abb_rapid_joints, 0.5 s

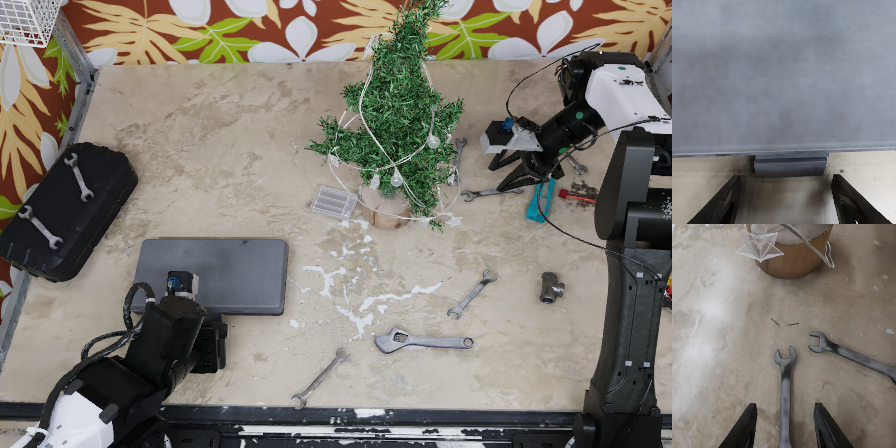R joints -4 140 121 -81 -38 -107, 442 -232 50, -11 63 -77, 99 17 -1, 40. L joints -29 32 7 -27 -16 -24, 183 251 16, 63 -6 -77, -5 -100 3, 62. Camera -119 1 853, 50 5 -86, 2 -100 -4
T_ROB_R: MoveAbsJ [-4.1,140.5,121.1,-81.4,-38.1,-107.3], vmax, fine, tool0;
T_ROB_R: g_MoveTo 40.4;
T_ROB_L: MoveAbsJ [-29.4,32.1,6.6,-27.5,-15.7,-24.1], vmax, fine, tool0;
T_ROB_L: g_MoveTo 62.3;

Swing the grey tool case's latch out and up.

T_ROB_R: g_MoveTo 39.7;
T_ROB_L: MoveAbsJ [-29.4,32.1,6.7,-26.6,-16.9,-22.2], vmax, fine, tool0;
T_ROB_L: g_MoveTo 63.5;
